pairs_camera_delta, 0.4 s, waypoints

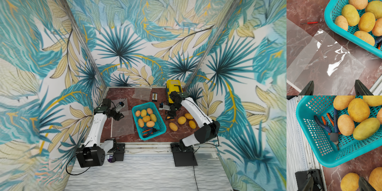R 198 180 732, -43 72 54, 17 -52 84, 63. L -202 173 770, 41 28 87, 74 46 -50, 57. Camera 905, 2 -62 -78

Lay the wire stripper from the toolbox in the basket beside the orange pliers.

R: position x=+5 y=-16 z=+4 rotation rx=+2.6 ry=+0.0 rz=+0.1 grip=+1 | L: position x=+0 y=+0 z=+0 grip=+1
